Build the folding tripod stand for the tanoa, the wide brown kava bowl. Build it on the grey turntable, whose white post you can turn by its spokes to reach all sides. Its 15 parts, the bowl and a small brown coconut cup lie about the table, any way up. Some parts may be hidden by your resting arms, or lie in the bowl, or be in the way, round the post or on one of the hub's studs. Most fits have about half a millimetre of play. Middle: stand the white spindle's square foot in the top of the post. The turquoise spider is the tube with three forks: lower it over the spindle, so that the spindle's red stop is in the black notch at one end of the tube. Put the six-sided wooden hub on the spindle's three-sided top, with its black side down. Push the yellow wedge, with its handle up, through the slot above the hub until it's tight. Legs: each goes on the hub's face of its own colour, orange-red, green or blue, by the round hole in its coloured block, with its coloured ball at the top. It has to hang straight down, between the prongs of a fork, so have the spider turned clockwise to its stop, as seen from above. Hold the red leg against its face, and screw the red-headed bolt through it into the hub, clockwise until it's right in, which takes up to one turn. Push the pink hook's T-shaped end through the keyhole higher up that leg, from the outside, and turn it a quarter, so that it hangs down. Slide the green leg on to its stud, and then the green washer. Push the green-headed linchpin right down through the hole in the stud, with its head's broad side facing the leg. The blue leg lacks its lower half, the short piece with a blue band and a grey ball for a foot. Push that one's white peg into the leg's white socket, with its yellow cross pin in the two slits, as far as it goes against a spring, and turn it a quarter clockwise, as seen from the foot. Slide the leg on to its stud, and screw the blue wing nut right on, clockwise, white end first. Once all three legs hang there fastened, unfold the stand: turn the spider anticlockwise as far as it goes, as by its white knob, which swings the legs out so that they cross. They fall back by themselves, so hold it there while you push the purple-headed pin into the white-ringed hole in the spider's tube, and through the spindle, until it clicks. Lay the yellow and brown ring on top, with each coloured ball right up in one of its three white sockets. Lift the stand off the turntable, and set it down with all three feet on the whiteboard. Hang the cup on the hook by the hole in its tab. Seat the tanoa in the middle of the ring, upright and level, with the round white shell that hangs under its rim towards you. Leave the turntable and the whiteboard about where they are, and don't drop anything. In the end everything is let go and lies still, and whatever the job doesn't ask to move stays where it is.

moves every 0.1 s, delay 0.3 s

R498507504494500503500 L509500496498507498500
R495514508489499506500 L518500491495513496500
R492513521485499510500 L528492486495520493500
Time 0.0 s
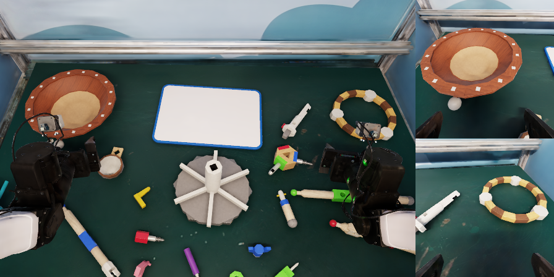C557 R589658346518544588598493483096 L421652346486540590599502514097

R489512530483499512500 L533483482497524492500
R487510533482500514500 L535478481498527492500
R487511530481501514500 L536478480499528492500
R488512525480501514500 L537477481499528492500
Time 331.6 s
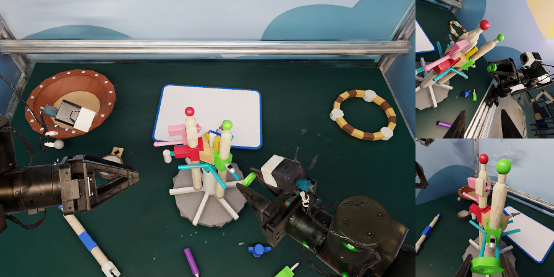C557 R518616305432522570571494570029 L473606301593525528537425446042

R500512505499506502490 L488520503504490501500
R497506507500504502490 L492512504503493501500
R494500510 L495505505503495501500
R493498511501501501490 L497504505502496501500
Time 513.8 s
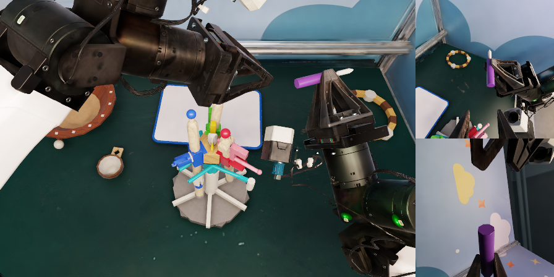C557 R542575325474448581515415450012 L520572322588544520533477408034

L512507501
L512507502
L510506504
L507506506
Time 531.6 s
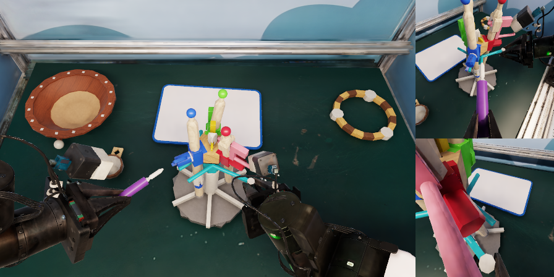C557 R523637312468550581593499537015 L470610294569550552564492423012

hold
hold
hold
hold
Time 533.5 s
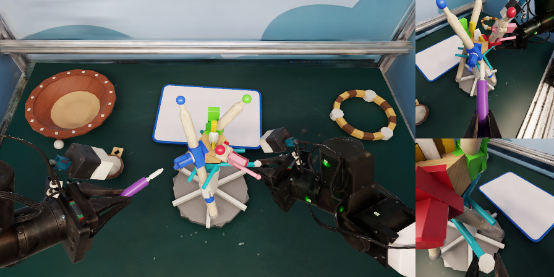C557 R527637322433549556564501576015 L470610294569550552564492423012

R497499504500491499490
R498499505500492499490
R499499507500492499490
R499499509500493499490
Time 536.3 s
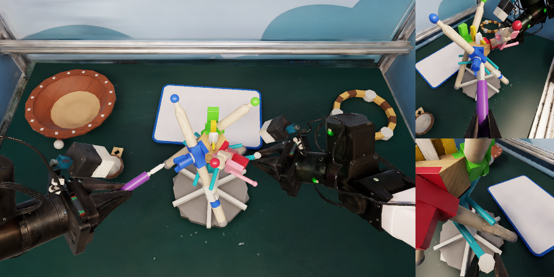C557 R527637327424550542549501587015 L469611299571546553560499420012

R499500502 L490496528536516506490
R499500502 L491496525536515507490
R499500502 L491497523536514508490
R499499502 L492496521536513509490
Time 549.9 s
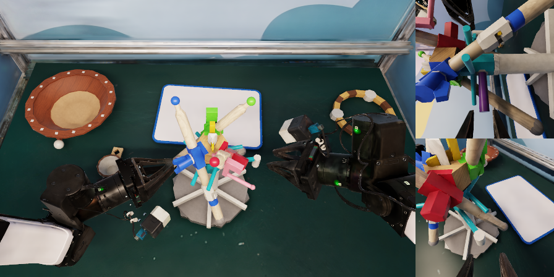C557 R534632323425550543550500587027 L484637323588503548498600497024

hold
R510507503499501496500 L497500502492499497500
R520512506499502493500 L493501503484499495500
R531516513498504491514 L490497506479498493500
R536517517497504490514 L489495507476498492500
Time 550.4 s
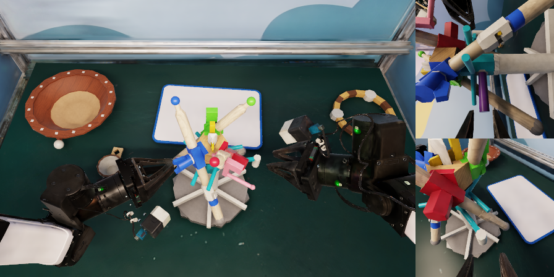C557 R534632323424550543549501587027 L484636323588503548498600497024

R536517518496504490507 L492494507477499492500
R535516518496504490500 L492492509477498491500
R535517517495504491500 L492491509477498491500
R537518518495505490500 L491489509477498490500
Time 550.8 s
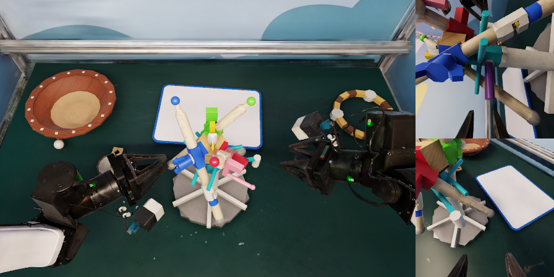C557 R544635328431556546555498584041 L480634325586504551505599483024

R539519519494505490500 L490488510478498490500
R539520519494505490500 L490488510479498489500
R540520519493505490500 L491488509479498489500
R540521518492506490500 L491486509480498489500
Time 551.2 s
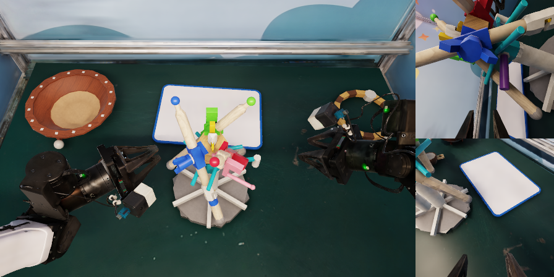C557 R556639334438562548559497581041 L476630327584506554514593467024

R540521518492506490500 L491483509480498489500
R539522517491505490500 L491483510481498489500
R540523517490505491500 L491484510481498489500
R540524517490505491500 L491485509480498489500
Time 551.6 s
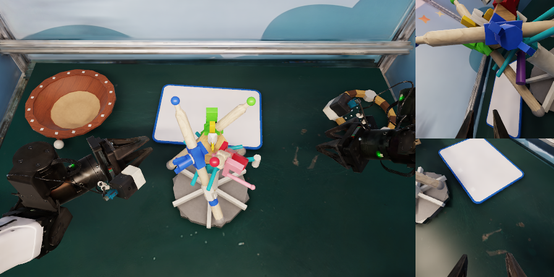C557 R568642342446569549564496577041 L472626330582507557525585453024

R539524515490505492500 L490485509481498489500
R538524514489504493500 L490483509481498488500
R538525515488504493500 L490483509481497488500
R536524514489504494500 L491483509482498488500
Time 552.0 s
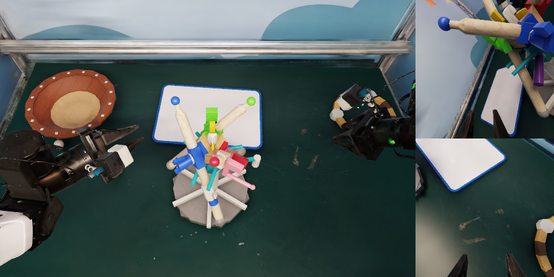C557 R580646349454575547568495573041 L468621334580508559535574443024

R535526514489504494500 L489480509482497487500
R532525512489504495500 L489479510483497487500
R528524511490503496500 L490480508485498489500
R522523509491502497500 L492481508487498490500
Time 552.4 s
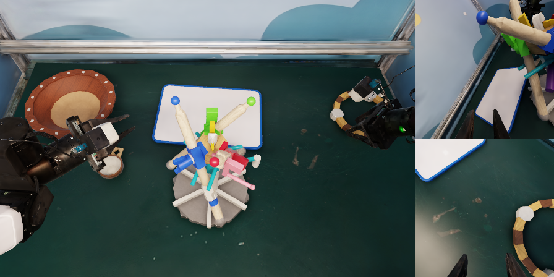C557 R592651357460580545571496571041 L464617337578508562546560434024

R518522505492502498500 L493483507489499491500
R514521504492502498500 L494484506490499491500
R512519502493502498500 L495485505492499492500
R510518501493501498500 L497486504493500494500
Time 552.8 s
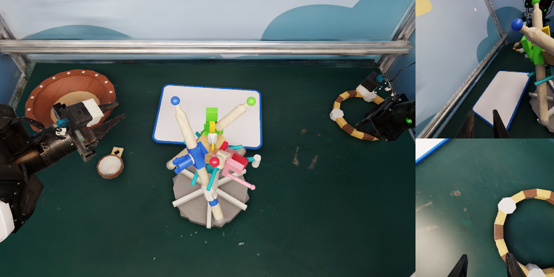C557 R600654363464583542573497569041 L460612340576508565554546430024

R507518500494501499500 L498487503495500495500
R504519500494501499500 L498486503496500496500
R502521499494501499500 L497486503497500496500
R502521500494501499500 L497485504498500497500
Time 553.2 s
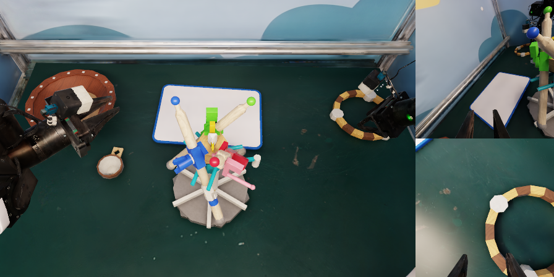C557 R603656366465584541573497568041 L458610341575508566559537428024

R502519501495501499500 L498485504498500497500
R502516501495501499500 L499487503
R501514500496501499500 L501490501
R501513499496501499500 L501492501
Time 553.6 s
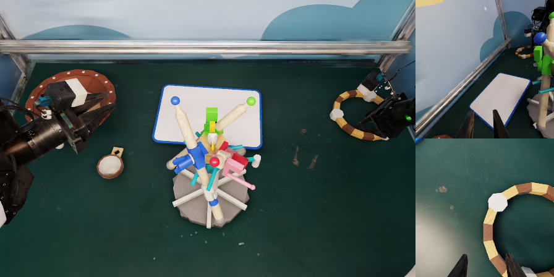C557 R604659367465585540573498568041 L456608342574508567561533428024

R501513498496501499500 L501492501
R501513498496501499500 L501491501
R501513498496501499500 L501492500
R501512498496501499500 L501496500
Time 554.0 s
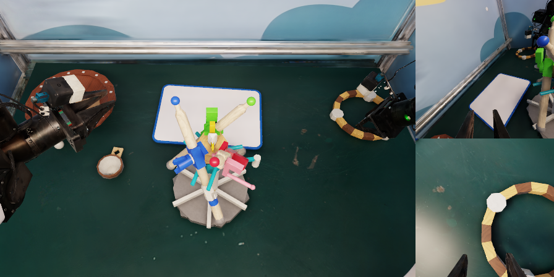C557 R604659367465585540573498568041 L456607342574509567562531428024

R500508499
R500503500
hold
R498498500
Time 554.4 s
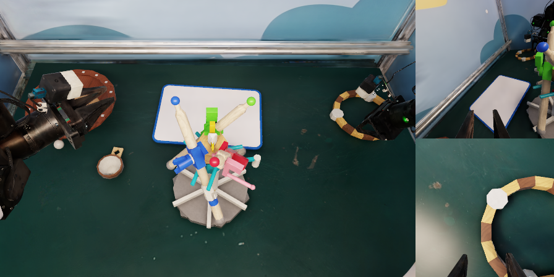C557 R605662367466586537574500568041 L456605343574508566561531428024

R498499499
R497500499
R498500499
hold
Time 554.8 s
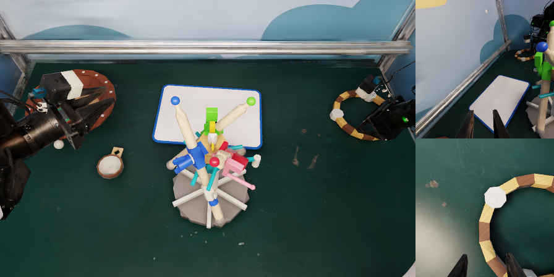C557 R605662367467587537574499567041 L456605343574508566561531427024

hold
hold
hold
R498506506501500500500
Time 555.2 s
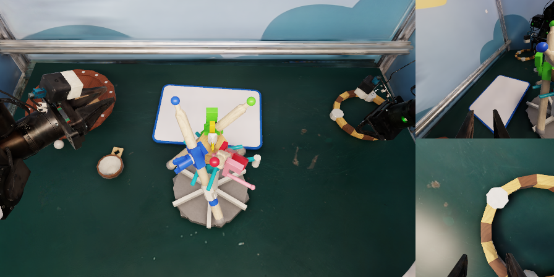C557 R605663367467587537574500567041 L456605343574508566561531427024

R496512511502501499500
R496512511
R495515510
R496516507
R497517505
R497519503
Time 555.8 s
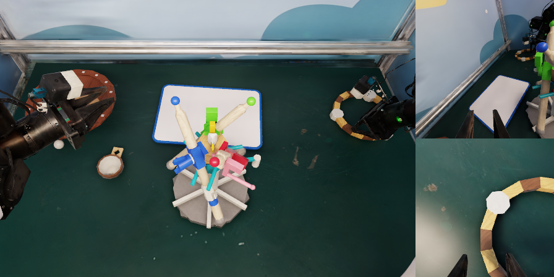C557 R603665369467587537574500567041 L456605343574508566561531427024

R497517503499500500500
R497516502
R497514502
R498511503
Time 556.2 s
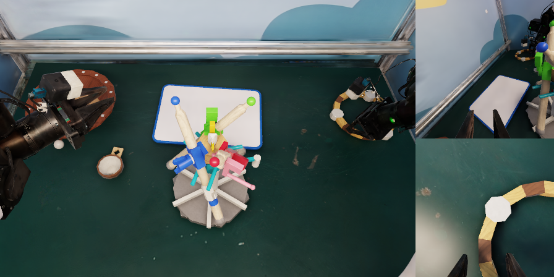C557 R602668370467586538574499567041 L456605343574508566561531427024

R497511503
R498511502
R499510500
R500509498
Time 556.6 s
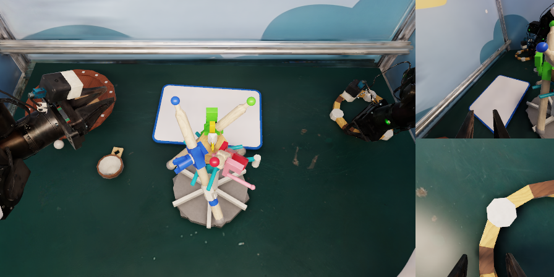C557 R601670371467587537574500567041 L456605343574508566561531427024

R500508498
R500508498
R500508498
R500507498
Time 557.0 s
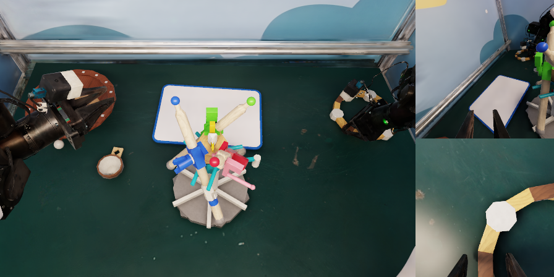C557 R600671372467586538574499567041 L456605343574508566561531427024

R500505499
hold
hold
hold
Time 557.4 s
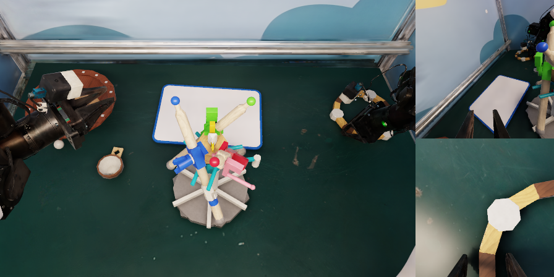C557 R600673371467587537574500567041 L456605343574508566561531427024

hold
R500500499499500501460
R500500499499500501460
R500500499499500501481
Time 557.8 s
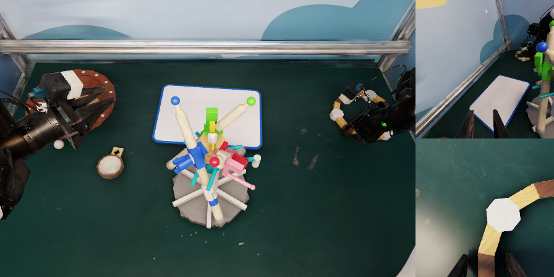C557 R600673371467587538574499567041 L456605343574508566561531427024

R500500499499500501482
R500500499499500501482
R500500499499500501482
hold
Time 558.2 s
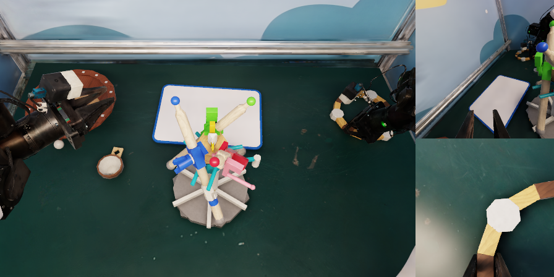C557 R600673372467587538574499567018 L456605343574508566561531427024

hold
hold
hold
R499488497498501501490 L503500498499499503500
R497477493496502502490 L506500495498497506500
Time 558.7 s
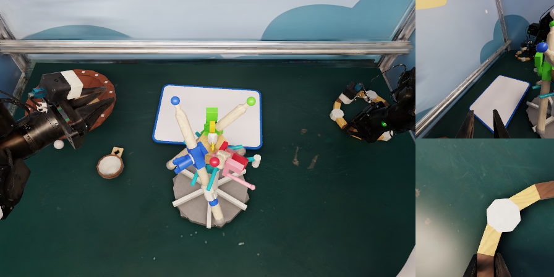C557 R600673372467587537574500567018 L456605343574508566561531427024

R492465491496506503490 L511495489498496509500
R487455490497510504490 L516491484499496512500
R486453492499510504490 L513494486498496511500
R480447490500512504490 L512498488498495512500
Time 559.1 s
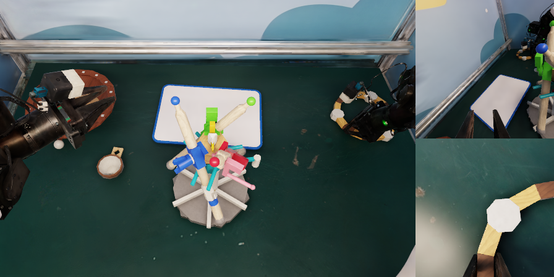C557 R600672370466588535575503566018 L457604342574509567561533428024

R475447489501513504490 L511503489497495513500
R472448487500515504490 L514502487498496513500
R470449485500515505490 L515498485500496514500
R471450485500516505490 L515496484501496515500
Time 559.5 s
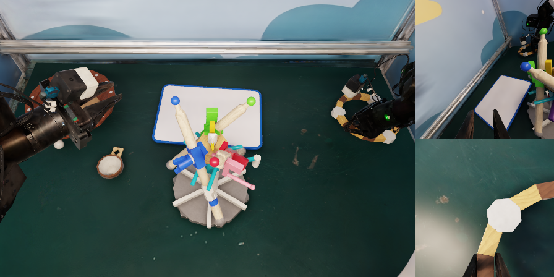C557 R596664367465588532581512558017 L463596337571513569558543431024

R472453483500516505490 L515496485502495516500
R472454482499517505490 L515497485502495518500
R471455482499517505490 L516499485503495519500
R471455482499517505490 L516500485503496519500
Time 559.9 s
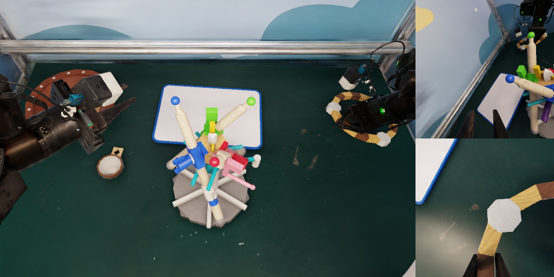C557 R586653361463587532587520546017 L470591331569519570553553434024

R472456481500517505490 L516501485504496519500
R472457480500517505490 L516502486504496519500
R473458480499517505490 L516502487504497519500
R472458481499518506490 L517504489504497519500
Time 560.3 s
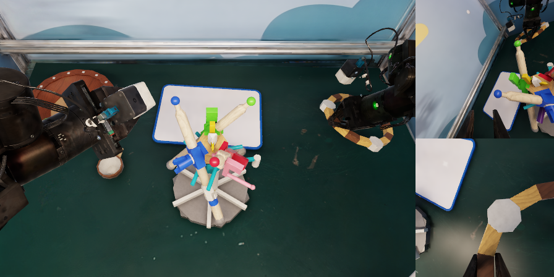C557 R575643355462587532591528531017 L479586325566524571543565437024

R473459481499518506490 L518508491504497520500
R473459481500518507490 L519510491504498520500
R473458481501517507490 L519511491505498520510
R473457482502516507490 L518510492506498519510
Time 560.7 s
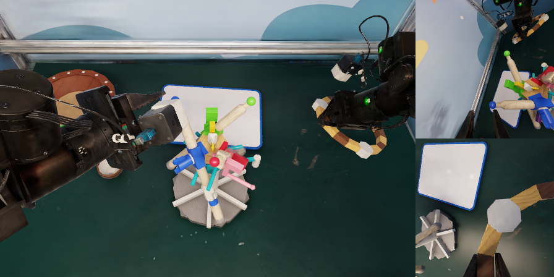C557 R565634349461586532592536516017 L487582318564528572531576443024

R473458483502515506490 L519510492506499519505
R473457484503514506490 L520511492507499519500
R473454485504514507490 L522511492508499520500
R477454488506513507490 L520512492507499519500
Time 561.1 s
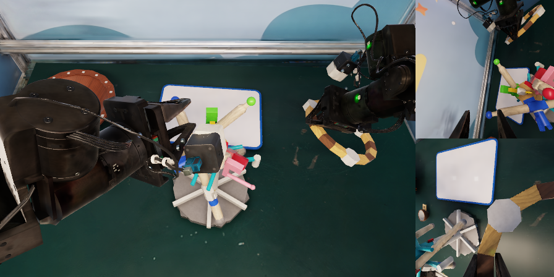C557 R555626342459585533590543501017 L496581313561533572517584448033

R480455490507511506490 L523513492509500520500
R482457491508509506490 L527514491510501521500
R489465496508506504490 L532517489512502523500
R496472499509505502490 L535520490513503524500
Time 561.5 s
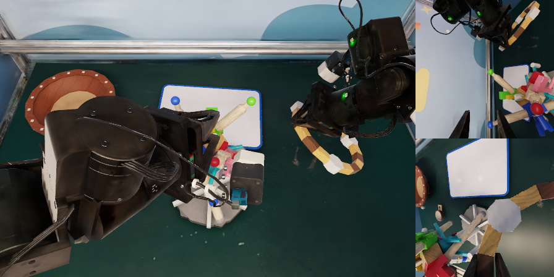C557 R545619336457584533587549490017 L505582309559536573501589455033

R502476502509504501490 L534523492514502524500
R503477502510503500490 L535523494514502523500
R502477502510502500490 L523516498511501517500
R502477503511501500490 L525515501511501515500
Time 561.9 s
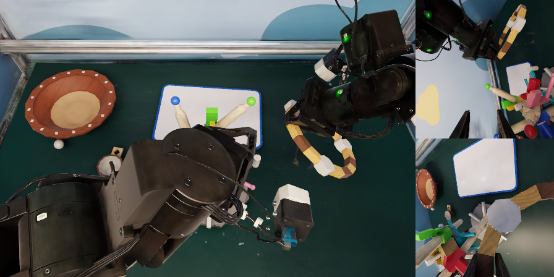C557 R541615334456583533584551484017 L517585304556539573481592466033

R501479503510500500490 L527515502512502514500
R500484504508500500490 L527514501511502511500
R499491506505500500490 L531522502509502511500
R499498505 L529524505508502510500
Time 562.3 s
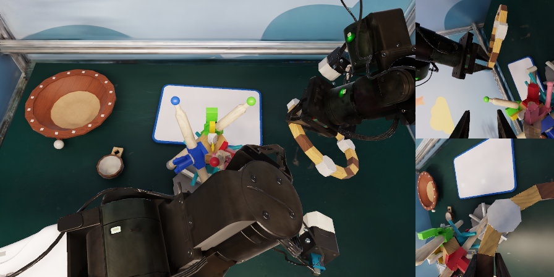C557 R541613333456582537584552484017 L525590302551541576463590477033

R500501503 L528523506507502509500
R500502502 L524522508506501508500
R500502501 L520517509504501505500
R500503501 L517514510503500503500
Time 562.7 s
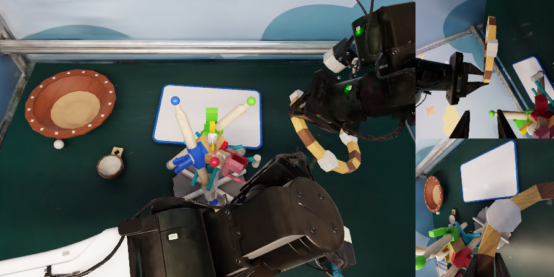C557 R541609334456580541584553487017 L534596302550540577452587486033

R500503501 L514513510502500502500
R500503501 L511511508
R500503501 L508512509501499502500
R500503501 L508511510
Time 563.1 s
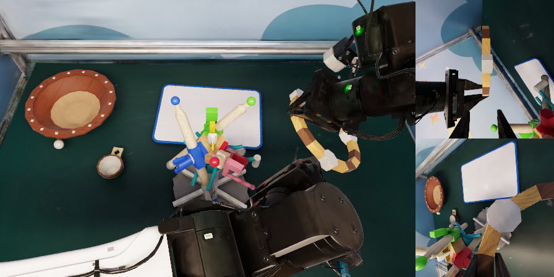C557 R541609335456580542584553487017 L540601304550539577448585490033

R500503501 L508512510
R500502500 L508513511
R500501500 L508514510499499502500
L507513508
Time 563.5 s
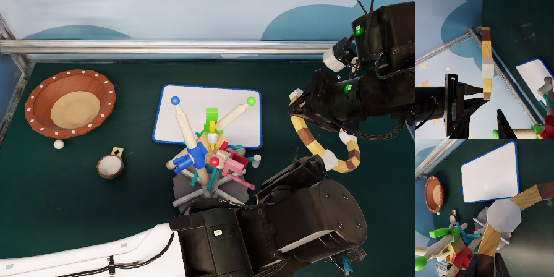C557 R541609335456580542584553487017 L542602306549539578447584492033

L506511505
L505510503
L505510502
L504510502
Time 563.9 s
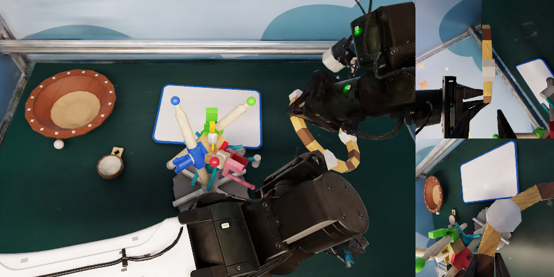C557 R541609335456580541584553487017 L543603308548539579447584491033

L504512502
L503511502
L502507502
L501503501
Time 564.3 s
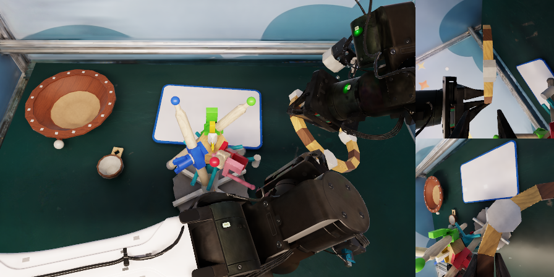C557 R541609335456580541584553487017 L543604308548539579447584491033

hold
hold
hold
L506502506500502499500
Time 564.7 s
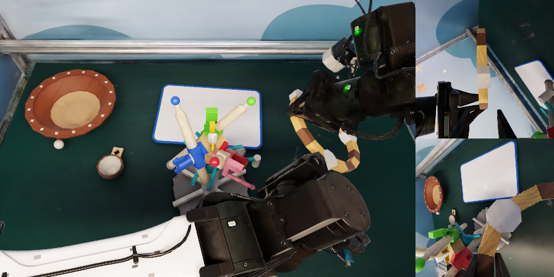C557 R541609335456580541584553487017 L544606309548540578446583490033

L511505511500503498500
L511505511500503498500
L510506511
L509503509
L508502509501501500500
L507502509
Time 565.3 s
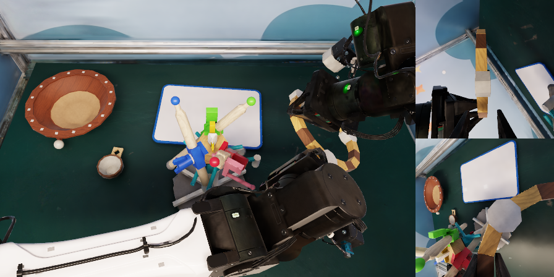C557 R541609335456580541584553487017 L546608312549540577446584490033

L506501508
L505501507
L504500506
L504500506
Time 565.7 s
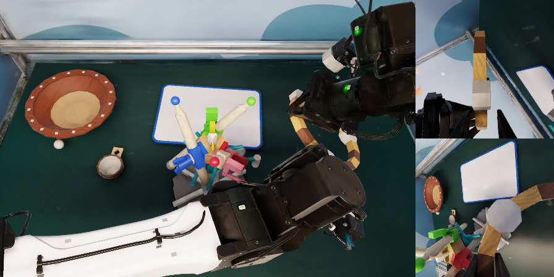C557 R541609335456580541584553487017 L548610315549540577446584490033

L505501506
L505500505
L504499503
L502498501
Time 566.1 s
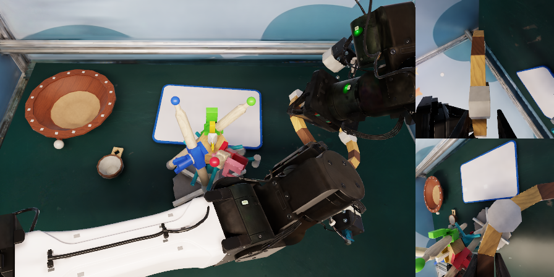C557 R541609335456580541584553487017 L549611317549540577446584491033

L501497500
L501497500
L501497500
L501497500
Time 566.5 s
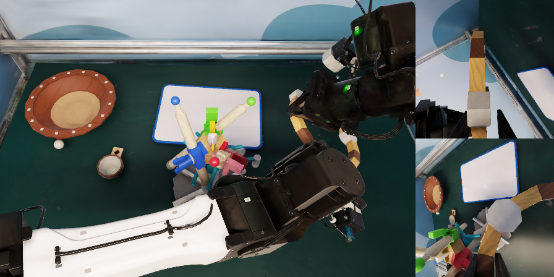C557 R541609335456580541584553487017 L550612318549540577446584491033

L501498500
hold
hold
hold
L500501500500499500467
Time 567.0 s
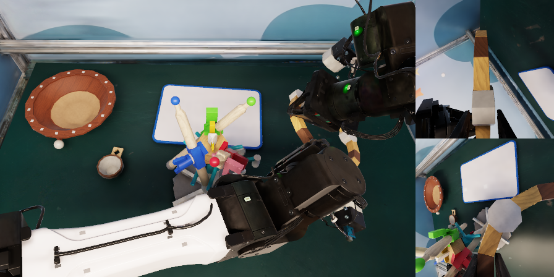C557 R541609335456580541584553487017 L550611318550540577447584491033

L500501500500499500467
L500500500500499500485
L500500500500499500484
L500500500500500500484
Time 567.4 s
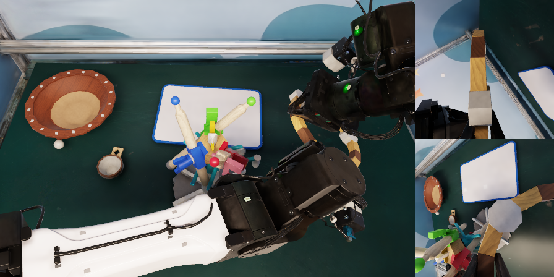C557 R541609335457580542584552488017 L550611318550540577446584491017

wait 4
R500501499499500500515
R500502498499500500515
R503499495498500500513
R506496493 L499497500
R508490491 L499495500
R510485489 L499495499
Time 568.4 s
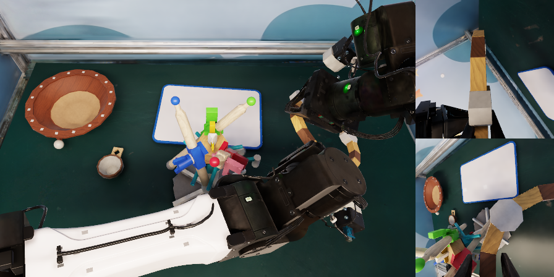C557 R541609335457580541584552487031 L550612318549540577446583491017

R512481489500500500500 L499496499
R514479488501500500500 L499495500
R510486490 L499496500
R507493491 L499496500
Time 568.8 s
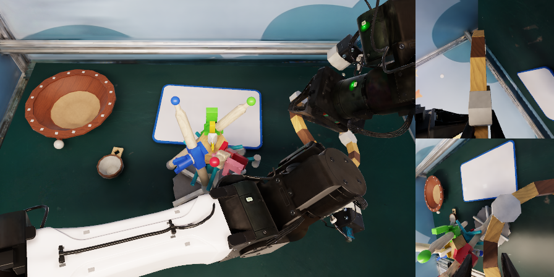C557 R543606333457580541584552486031 L550612318549541577445583491017

R504497492 L499496499
R503497494 L499496499
R503496495 L499496499
R503496495 L499496500
